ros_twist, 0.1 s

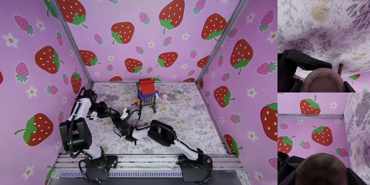R 311 264 134, 81 58 7, 6 4 -100, 68. L 304 287 140, 19 -48 -86, 92 39 -2, 58. Camera -124 55 882, 64 0 -77, 0 -100 -1

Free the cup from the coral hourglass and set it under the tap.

right_twist: {linear: {x: 0.000, y: -0.003, z: -0.005}, angular: {x: 0.00, y: 0.00, z: 0.00}}
right_gripper: {position: 0.063}
left_twist: {linear: {x: 0.000, y: 0.000, z: 0.000}, angular: {x: 0.02, y: -0.02, z: -0.02}}
left_gripper: {position: 0.080}
